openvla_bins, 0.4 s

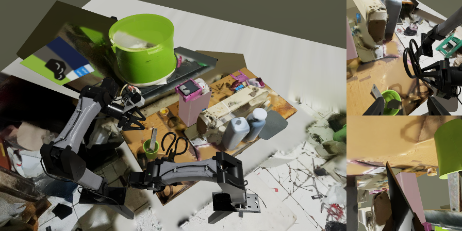R -20 199 879, 18 -23 96, -91 -42 7, 18. L -127 30 818, 85 41 35, 2 62 -78, 55. Camera 993, 0 -56 -83

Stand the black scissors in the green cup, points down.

100 112 127 164 120 104 0 127 128 128 128 128 128 150
